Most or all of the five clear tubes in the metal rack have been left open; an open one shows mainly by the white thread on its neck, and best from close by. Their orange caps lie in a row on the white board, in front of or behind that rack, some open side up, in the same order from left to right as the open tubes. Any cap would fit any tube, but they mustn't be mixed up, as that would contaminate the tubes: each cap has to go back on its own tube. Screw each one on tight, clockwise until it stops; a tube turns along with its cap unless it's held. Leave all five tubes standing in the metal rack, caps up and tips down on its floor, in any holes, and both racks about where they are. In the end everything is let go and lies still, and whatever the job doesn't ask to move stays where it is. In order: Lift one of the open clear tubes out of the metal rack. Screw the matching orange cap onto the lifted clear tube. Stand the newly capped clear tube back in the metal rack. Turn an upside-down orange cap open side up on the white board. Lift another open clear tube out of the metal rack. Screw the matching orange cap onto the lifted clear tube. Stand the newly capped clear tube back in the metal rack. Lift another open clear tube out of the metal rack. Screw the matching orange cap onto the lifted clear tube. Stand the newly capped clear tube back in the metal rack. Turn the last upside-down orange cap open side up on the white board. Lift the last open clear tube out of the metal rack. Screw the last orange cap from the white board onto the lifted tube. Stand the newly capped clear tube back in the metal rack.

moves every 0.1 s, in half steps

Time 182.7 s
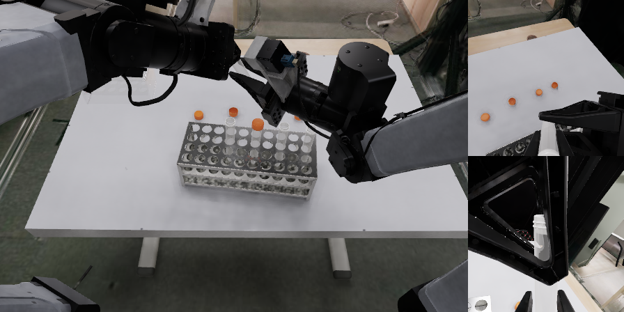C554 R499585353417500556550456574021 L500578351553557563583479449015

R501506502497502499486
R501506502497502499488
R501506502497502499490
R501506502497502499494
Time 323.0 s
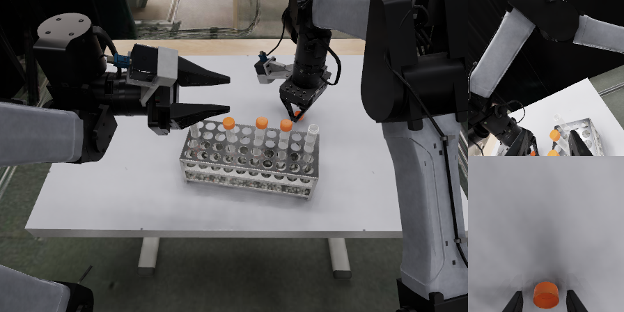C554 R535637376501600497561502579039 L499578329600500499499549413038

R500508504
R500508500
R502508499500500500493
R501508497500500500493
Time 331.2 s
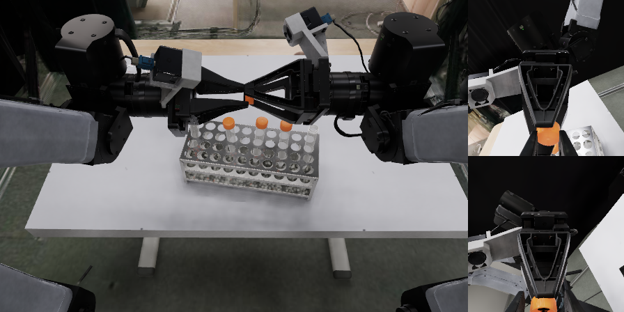C554 R503578331400501501501588548035 L505579329600501499498549413020

R554518504505514491500 L468526545501494522490
R561526508505524482500 L475542562498490536490
R552538510505530476500 L491564559490490546490
R536548508501530469500 L503592551479490555490
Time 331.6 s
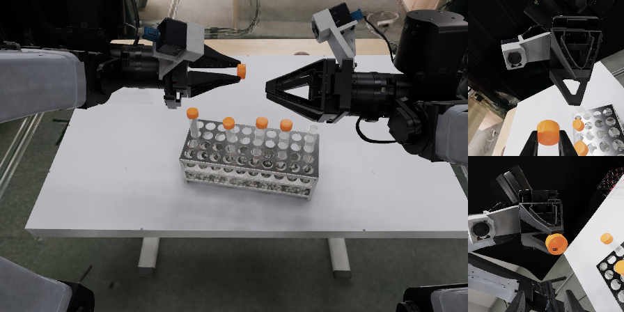C554 R510577333401506513512584553035 L502578340599511505498555416020

R533558510497530464500 L504604544474488560490
R536558512496530460500 L506600528474492560490
R539556513494530457500 L505590522474494560490
R538554512493530455500 L504580524476494559490
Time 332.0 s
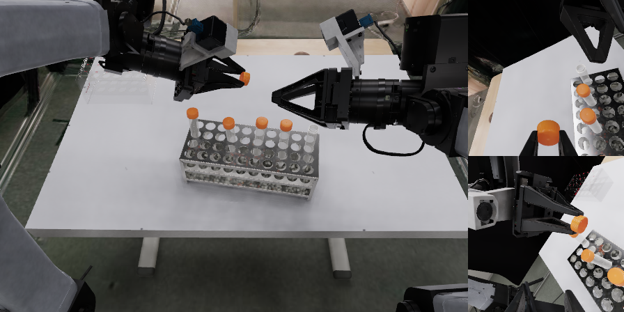C554 R515583334408525529537577551035 L504591352590542510489544411020

R537552510493528455500 L502576525477494556490
R536550508492526453500 L501576522477494556490
R536548508492524453500 L499574522477494556490
R534544507491520451500 L498574521478496558490
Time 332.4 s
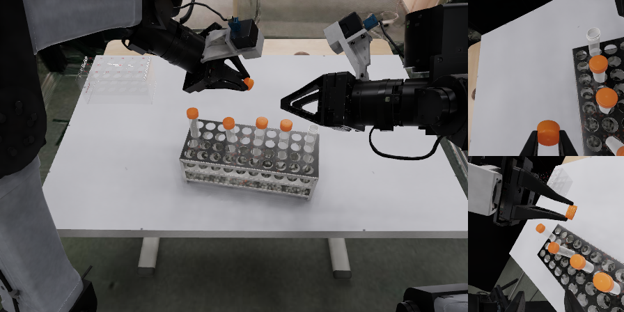C554 R520589336420545540560567545035 L506600359575566508481533408020

R533542505493520450500 L496572519478496558490
R535542504493518450500 L494574516478496558490
R537542503492516449500 L492574512478496558490
R539540504492516449500 L491574509478498560490
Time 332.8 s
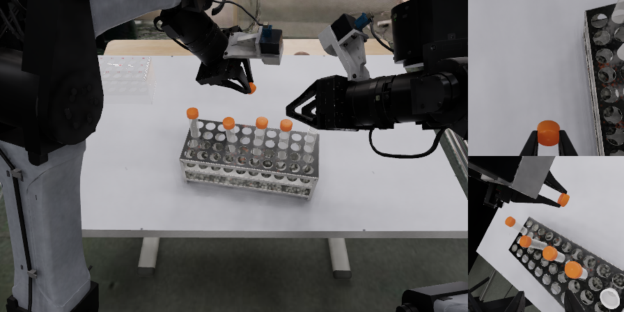C554 R523593337436562545577550540035 L507609366554584505474522406020

R537538505492514449500 L490574507480498559490
R537542505492512449500 L488574503481498561490
R539546504490512448500 L486576502481498561490
R540546506492510447500 L483576501484498562490
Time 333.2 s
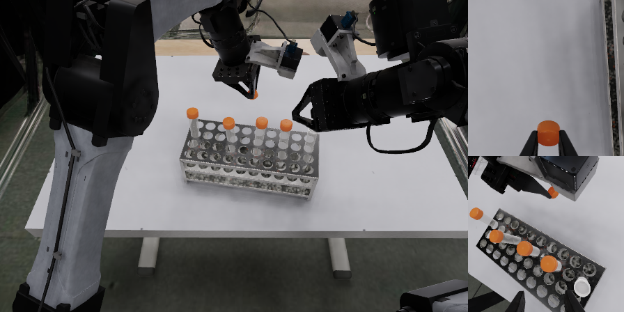C554 R527596338455576548588529536035 L509618372529596503468513406020

R542542505492508447500 L481576497486500561490
R534532502494506461500 L476558485485498546490
R529526502493506470500 L474552476487498534490
R524522500494504476500 L473546473486496524490
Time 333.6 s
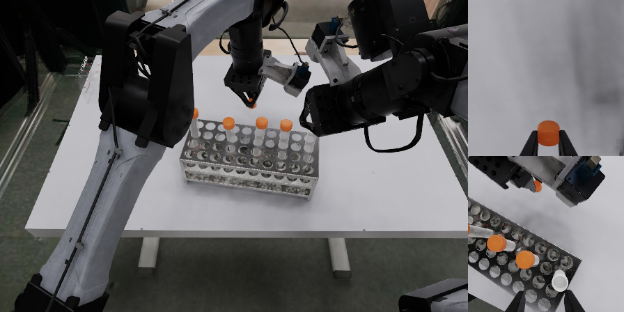C554 R531599339472583548593512534035 L508626374509600502466505406020

R518520501493504479500 L481544482490498517490
R513518501495502483500 L489550481489498514490
R511518500494502485500 L493554479488498512490
R511516500494502487500 L496552480488498512490
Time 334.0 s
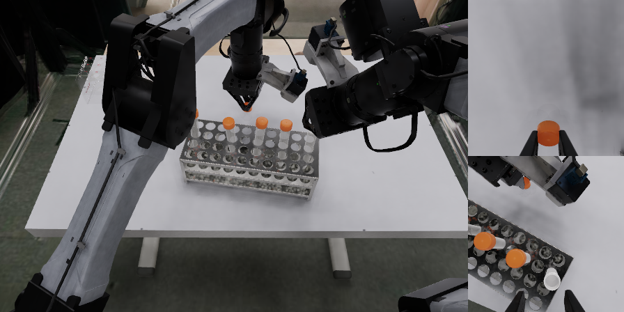C554 R532600339477585548594506534035 L506629374504600502466503406020

R508516499493502490500 L498548481489500509490
R508514499493502490500 L499544483491500509490
R506514499493502490500 L501538487492500508490
R506514499494500492500 L500532485492498506490
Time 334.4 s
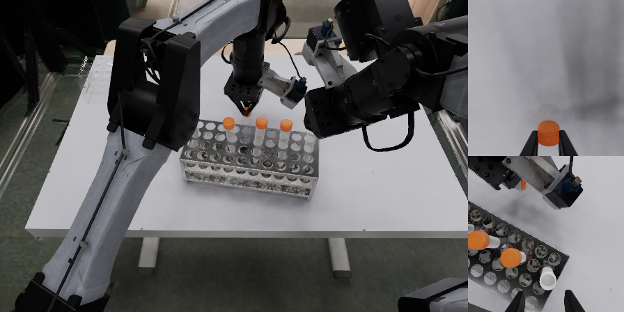C554 R533601339481586548594502534035 L506633374501600501465502406020

R504514500495500494500 L499530483492498506490
R504514498494502496500 L499526483491498504490
R504514498494502496500 L499522483493498503490
R501514497493502499500 L499522483491498504490
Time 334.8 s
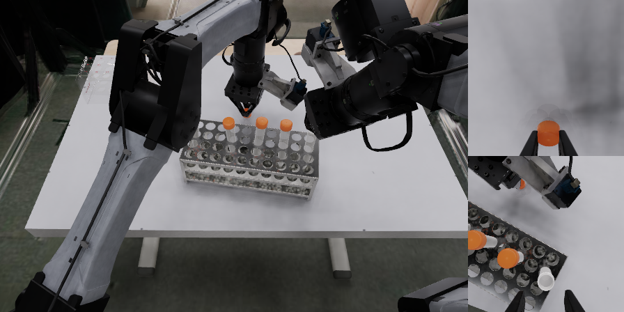C554 R533601339483587547594500534035 L506634374500600502466502406020

R501512497495502498500 L498522481491500504490
R501504497 L499516483491500504490
L498512486492500501490
L498506490
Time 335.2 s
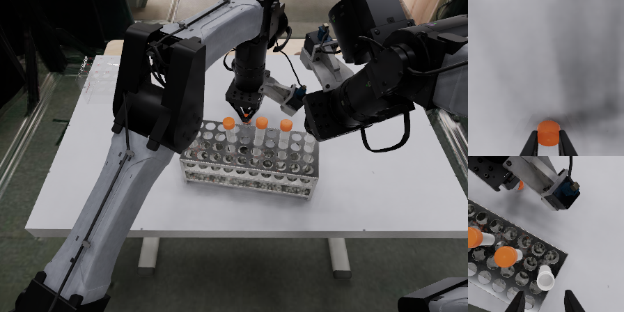C554 R533602339484587546594499534035 L506637372498600499466498406020

L500500496
hold
hold
hold
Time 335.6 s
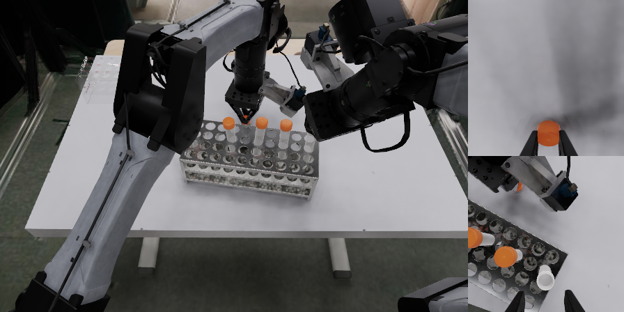C554 R533602339484588546594500533035 L506637371498600497466497406020

hold
hold
hold
hold
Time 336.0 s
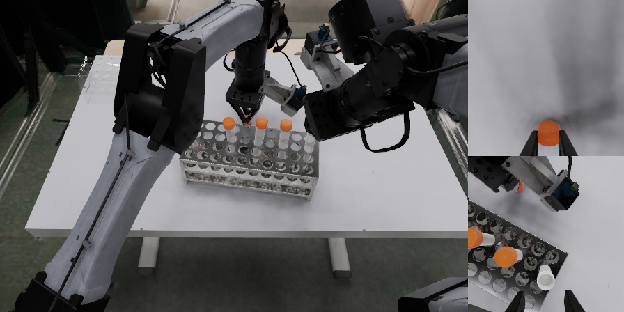C554 R533602339484588546594500533035 L506637371499600497466497406020

hold
hold
R497508512 L498500501503500501514
R492518526503500501500
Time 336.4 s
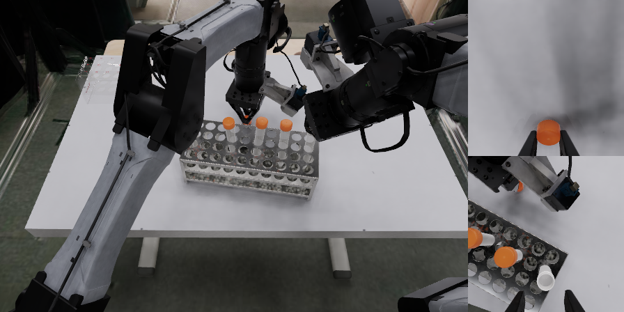C554 R533603339484588545594500533035 L506637371499600497466497406027

R492530527
R493538525 L499496503502500499491
R497544512 L499492503502500499494
R501556502 L499492503
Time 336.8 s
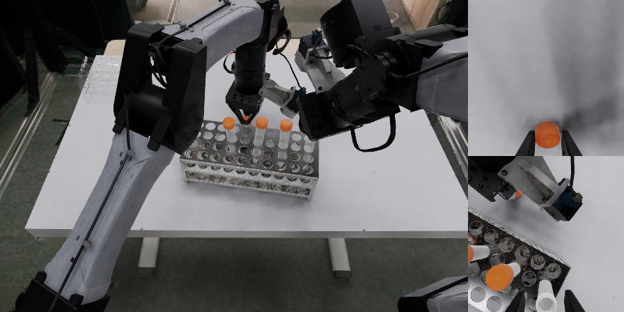C554 R532607342484587547594500533035 L506638371499600497466496406025

R503558497 L501492502502500499512
R503552497498500501500 L501492502502500499511
R502536499 L499492503502500499506
R502522499 L499492503
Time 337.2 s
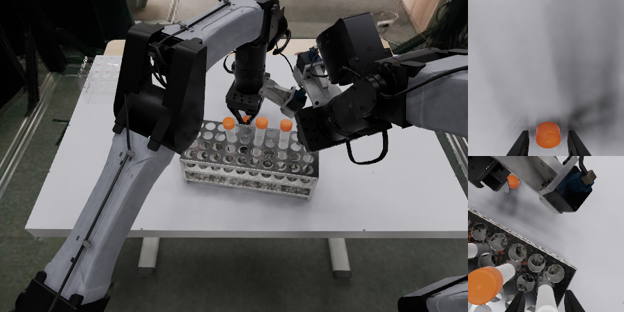C554 R532613342484588546594500533035 L506638371499600497466497406036

R502516499 L500478500
R503516497 L500462500
R504518494 L500448500
R504518494 L501438502
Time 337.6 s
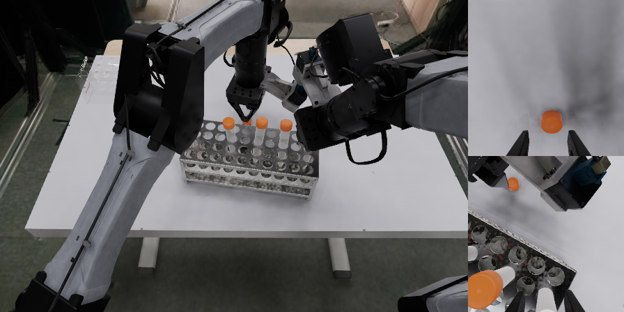C554 R532613342484587547594500533035 L507632373500600500466500406036

R504516494497500499493 L498462495
R504508498498500501493 L492494488494500505500
R502504499500500500486 L487526480486500508500
R500502500500498500486 L489530485488500508500
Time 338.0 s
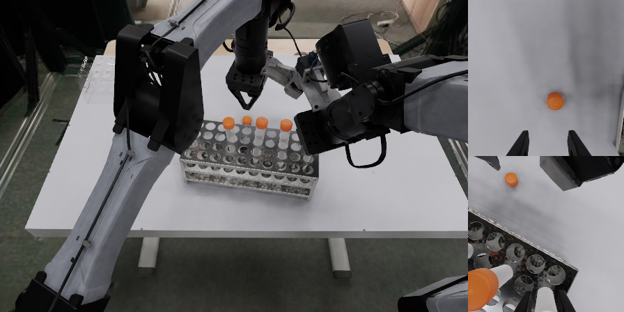C554 R532615342484587546594500533021 L507626373501600501466502406036

R500502500500498500486 L493528490492500506500
R500500500500498500489 L495528494494500505500
R500500500500500500490 L496524495494500505500
R500500500500500500491 L496520495495500504500
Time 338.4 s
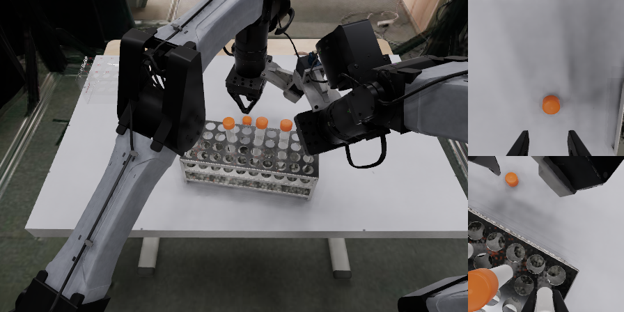C554 R532615342484587546594500533015 L507629372500600498466498406036

R500500500500500500494 L497512497
L497498497
R501488497497500499490 L493470510510492489500
R502476495 L489450514520482476500
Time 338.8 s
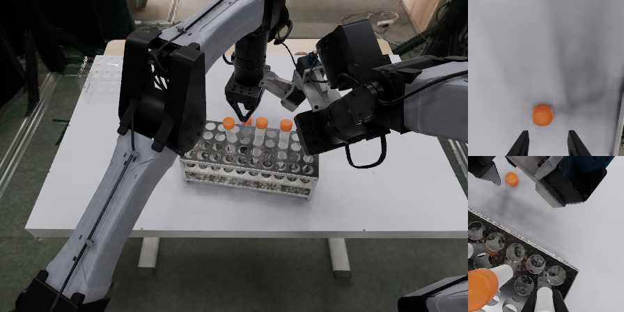C554 R532615342484588546594500533015 L505633369497600493467493406036

R501462497 L488424523530476465500
R500450500 L499392551544470452500
R499440503 L509388560548470446500
R500438500 L512406547544474446500
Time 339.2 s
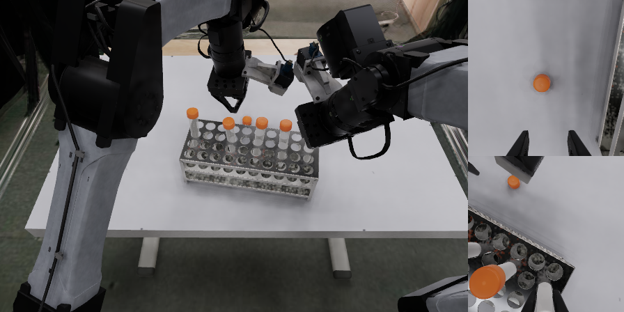C554 R532611342484588544594500533015 L500624370510599505479507403036

R501438497 L514422531539476445500
R501436497500500500490 L517424528539478445500
R501430497 L518416525540480443500
R501422497 L519408524544480441500
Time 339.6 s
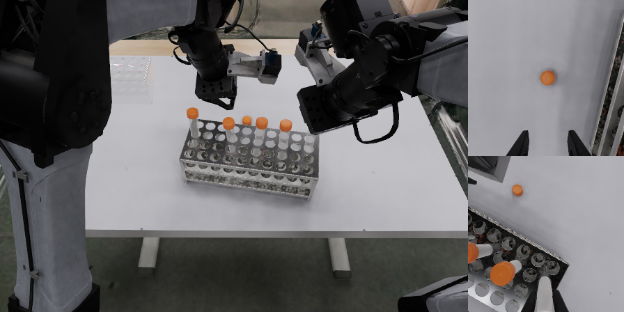C554 R532603343485588544594500533015 L498618368529594520496522402036

R497418499503496501490 L520406520544482441500
R493418499503494503490 L520404515544484441500
R502420504508490508490 L520406511546486440505
R510422509512486512490 L519406504546488440505
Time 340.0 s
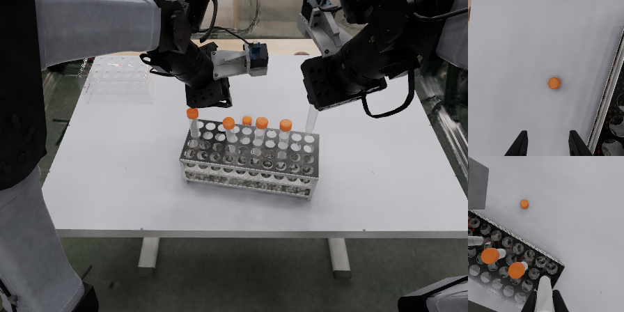C554 R532592345481587547593501536015 L497613364545582535512533407039

R515432513515484515490 L522404499548488439500
R510436513521482517490 L521402497548490439500
R484436514525476522490 L521400493549492439500
R465434520528472525490 L519398489549492439500
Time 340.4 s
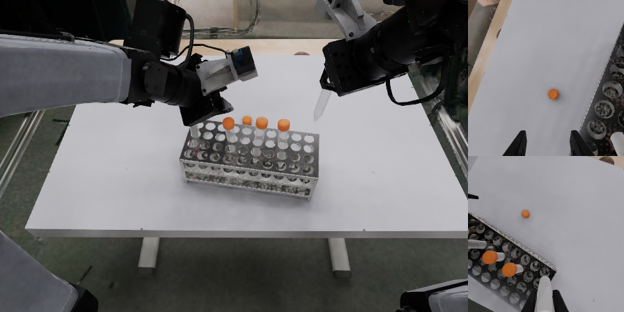C554 R534586347472582550591506541015 L497609358559565549528541413040

R444440521531468526490 L521396482552492440500
R430444520531468526490 L521394478553492442500
R420452512531468526490 L521392473555494441500
R410456505531468526490 L519388470557494442500
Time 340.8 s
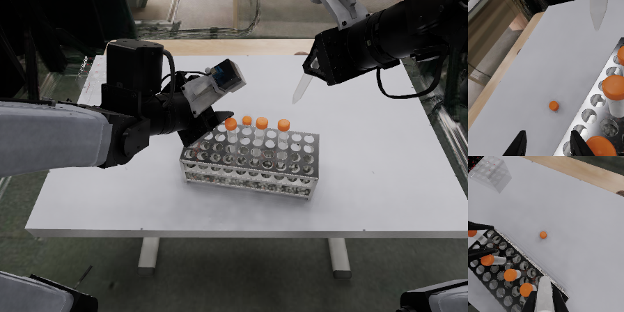C554 R528582350459573554585510552015 L497605352565546560542544421040

R409460492531468526490 L522392466556496444500
R418458488530472524490 L521390469553496448500
R431458487529478520490 L517394475550494454500
R451456493523486516490 L510400487541494464500
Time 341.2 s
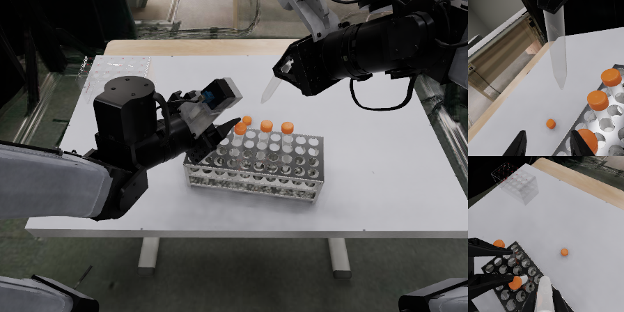C554 R515581348444563554575511565015 L500601345571522567553546429040

R461462491520488515490 L507410490539494470505
R468468486517490514490 L501420493534492474505
R470472481515490513490 L501432487531494475500
R470470481514490511490 L501442487527494477500
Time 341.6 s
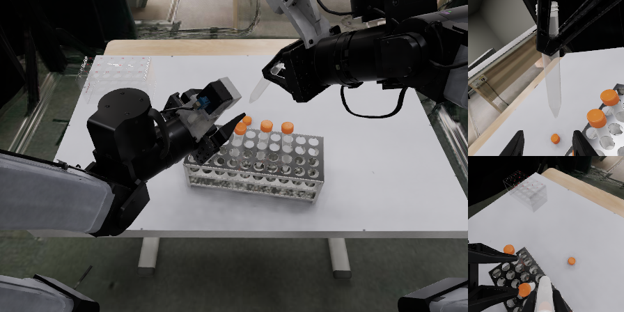C554 R512581347440558554572510569015 L501596343571511570558547434044

R473470484512490512490 L500446489526494480500
R475472483511492510490 L500448489524494481500
R475476483511492510490 L498446490524494481500
R475474483511492510490 L497448488524496481500
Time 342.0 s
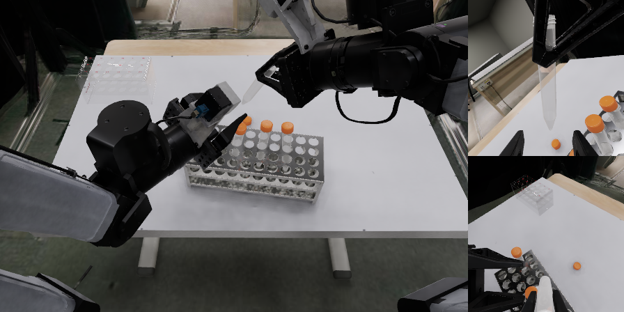C554 R509581345436555554569509572015 L501594342570503572562547437044

R481474487509494509490 L498450490521496484500
R485472491508496508490 L497452493520498487500
R489474494508496508490 L498452495518498487500
R490474493505496506490 L498458496517498488500
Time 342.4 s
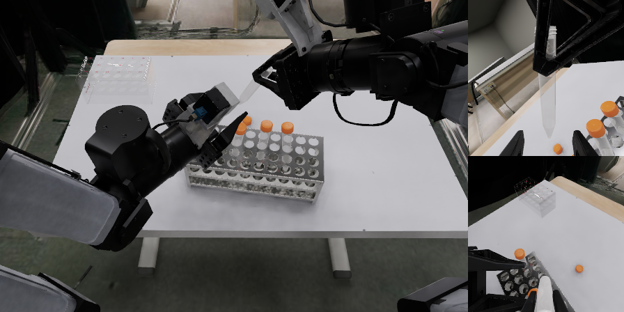C554 R508580344435553554568509573015 L501593342569499572564547439044

R490476493505496506490 L498464496513498490500
R492476492505498506490 L498466495514498492500
R493478494504498505490 L498468495512498492500
R494482496 L498472496510500493500
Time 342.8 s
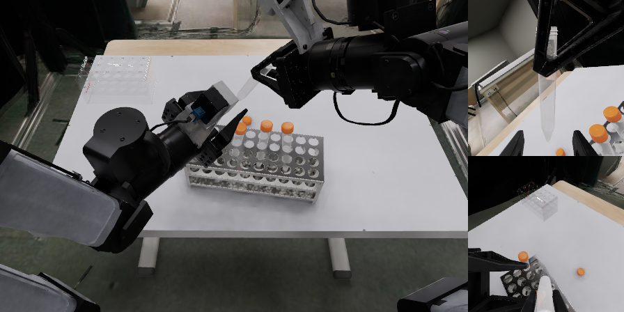C554 R507578344433551554567509574015 L501591341569496573565547441044

R496492500 L499478498506500495500
R498496501 L499484498
R499496503 L499490498
R499496503 L500494500
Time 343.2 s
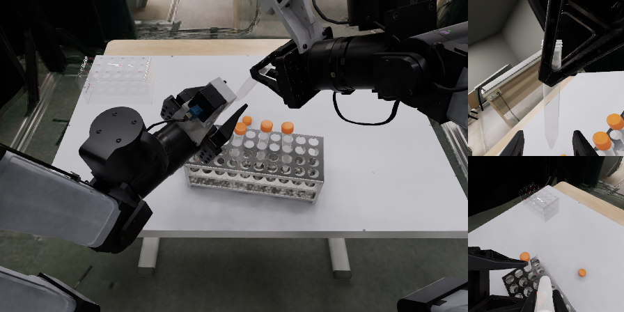C554 R507578343433551554567509574015 L501588341568492573566548442044

R499496503
R499496503
R499496503 L501504502
R499496503
hold
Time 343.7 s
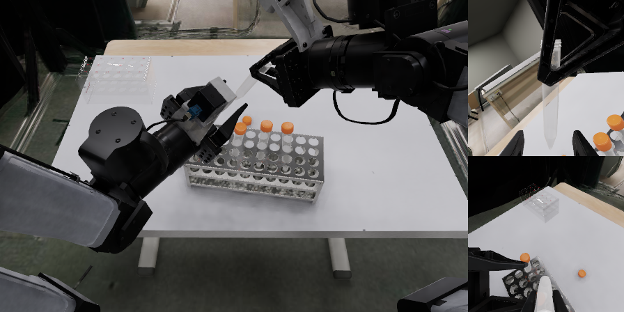C554 R507577343433551554567509574015 L501588341568492572566548442044

hold
hold
hold
hold
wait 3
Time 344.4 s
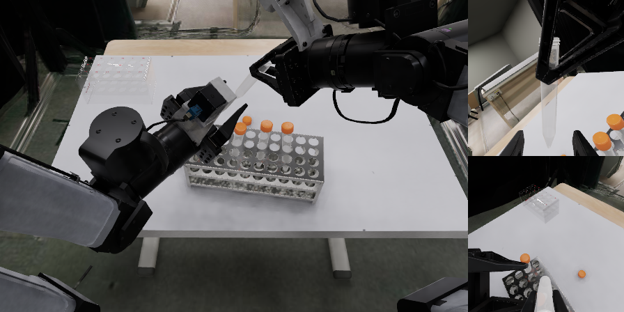C554 R507577344433550554567509574015 L501588341568492573566548442044

hold
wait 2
L512498512
L527494525
L537492534500500500493
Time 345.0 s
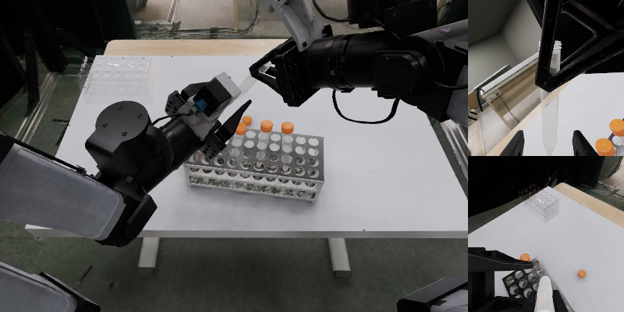C554 R507577344433551554567509574015 L503587343569492572566548442043

L538494536500498500493
L522498525501498502495
L508504514
L500504504499496503493
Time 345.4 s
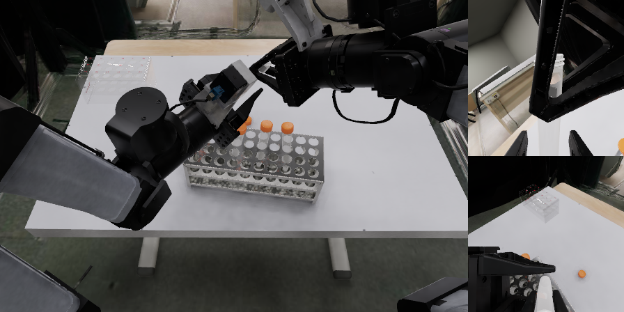C554 R507577344433551554567509574015 L507587347569492572566547442037

L499504503501496502493
L499504503501498502486
L500502500501498502486
L500500500501498502486
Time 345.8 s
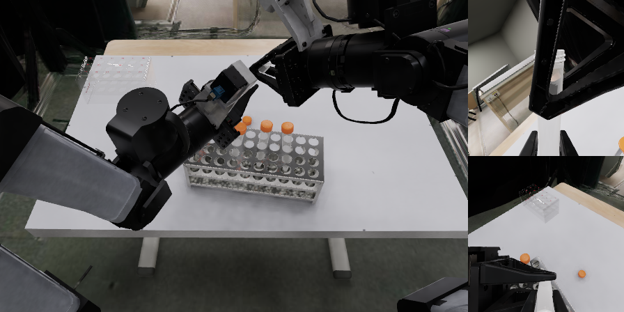C554 R507577344433551554567509574015 L507587347569493572566547442018

L500500500503498501488
L500500500503500501490
L500498500503500501491
L500498500503500501495
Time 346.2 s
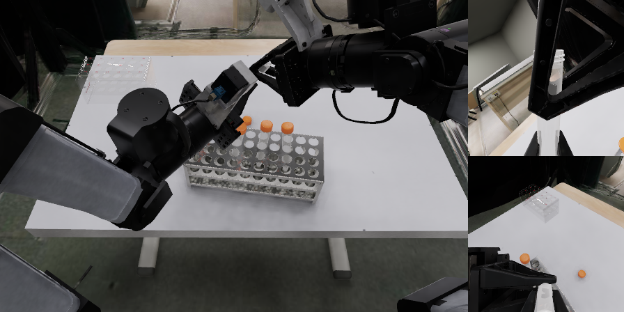C554 R507577344433551554567509574015 L507587347569493572566547442014

L500498500502500499495
R502500499500500500521 L500498500502500499495
R500500500500500500521
R500500500500500500516
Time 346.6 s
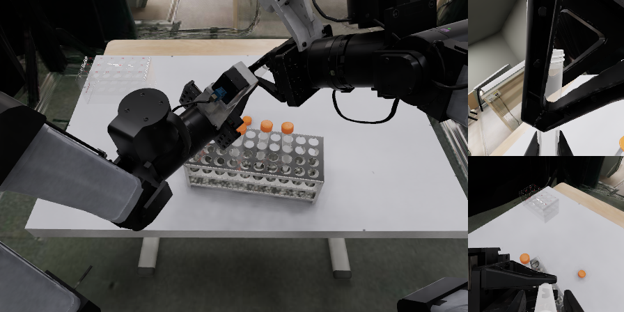C554 R507577344433551554567509574034 L507588347568493573566548442014

L499496498
hold
hold
hold
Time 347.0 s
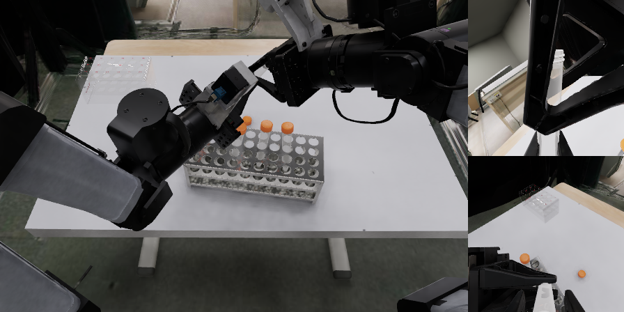C554 R507577344433551554567509574035 L507587347568492572566548443014

R522518486500498496500 L492502492
R543534474499496492500 L487502486
R547542468499494492500 L486504484
R532556494494486481500 L483498481
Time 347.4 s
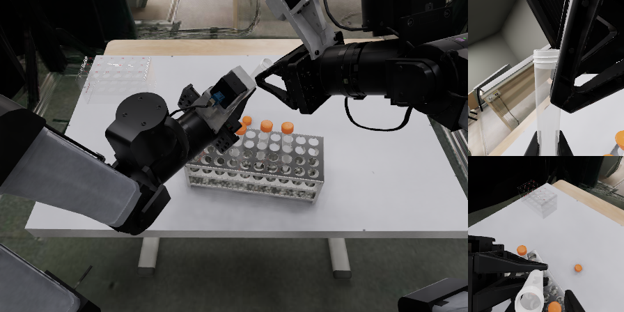C554 R511579342433552554566507575035 L506588346569493572566548442014

R511564526491478469500 L479492478
R506560534491480471500 L480490480
R503556540492478466500 L479492478
R503550536493474464500 L478496479
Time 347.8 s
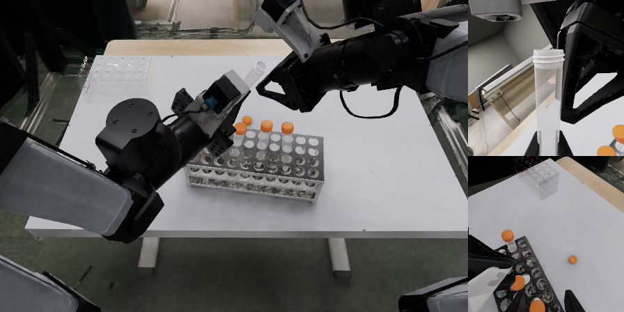C554 R511588349437564545559502581036 L504588344568493573567548443014

R499554547490470458500 L475498474
R502570543486468454500 L474496472
R507578530483468451500 L474494472
R508578523482468449500 L475496474
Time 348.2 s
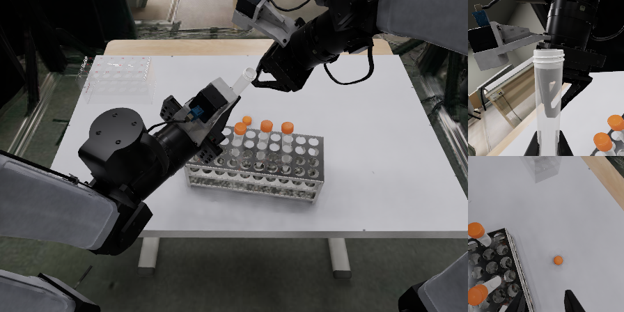C554 R509594359445575535548495587036 L501588341567492573567549444014

R506578515482466449500 L477500473
R507580510480466450500 L477506473
R510584507477466449500 L484510479494504501490
R512586503477466449500 L490510487494504501490
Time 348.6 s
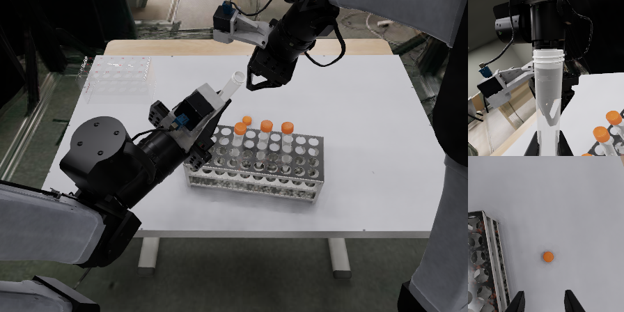C554 R507605367461589522530490595036 L497586337567489573567549445014

R513588499477464449500 L497512493492504501490
R515590495475464450500 L498516495492502501490
R516586493476464451500 L498516495492502501490
R518580487476468456500 L498512495494502501490
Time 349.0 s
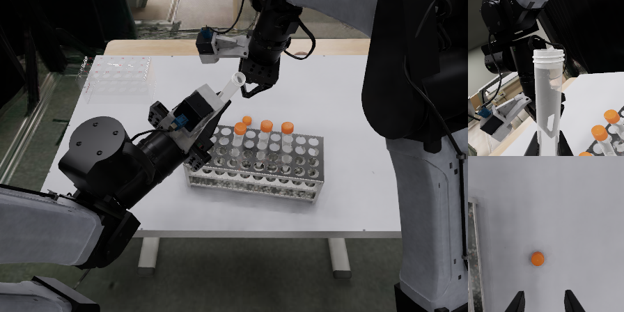C554 R505616373477597513512489599036 L497586337568491573567549444014

R520570480478472460500 L498510496494502501490
R523558477478476466500 L499506498
R523550477481480471500 L499504498
R522544475481482478500
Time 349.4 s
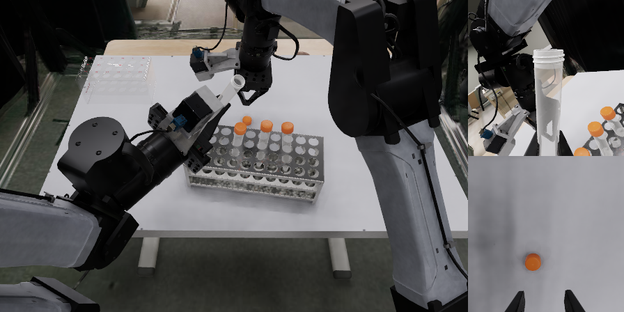C554 R505623375489599508500492600036 L497587336568492572566548442014

R521540473482486479500
R517538475483488481500
R515536476483488481500
R513538475484488483500
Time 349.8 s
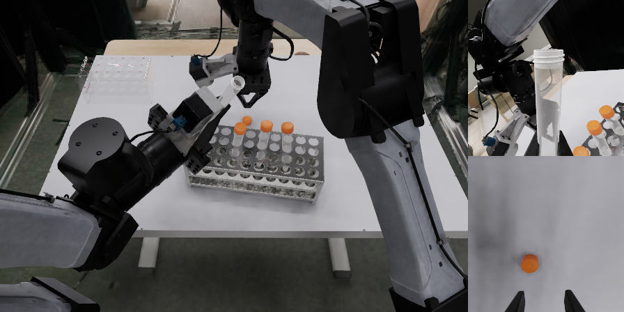C554 R505626376494600507495493600036 L497588336569493572566548442014

R515538474482488484500
R517532470483492486500
R516526471484494488500
R517522469484496489500
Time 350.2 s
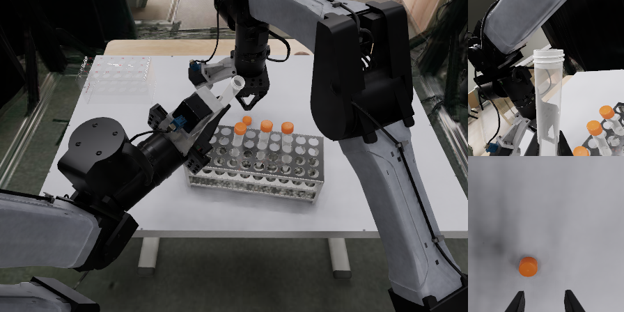C554 R505628376497600506492494599036 L497588336569493572566548442014

R515520469485496491500
R515520469485496491500
R516522471483498492500
R514520472486498493500
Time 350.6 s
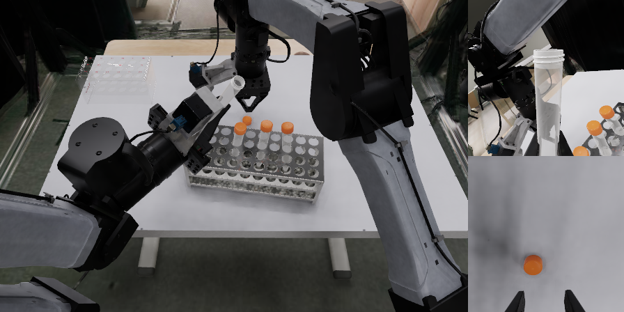C554 R506629374499600503491497600036 L497588336569493572566548442014

R511518480489498494500
R506508489495500498500
R504504494
R501504497
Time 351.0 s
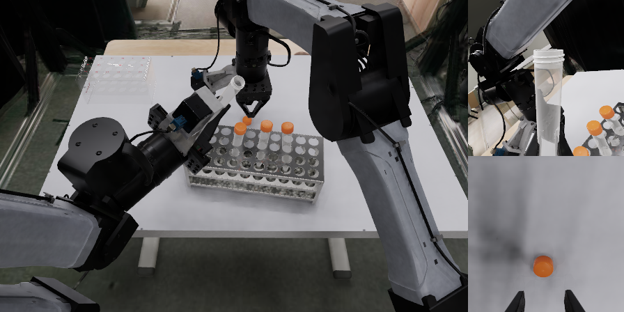C554 R507630372501600499490501600036 L497588336569493572566548442014

hold
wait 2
R494514501
R487526501
R486534502
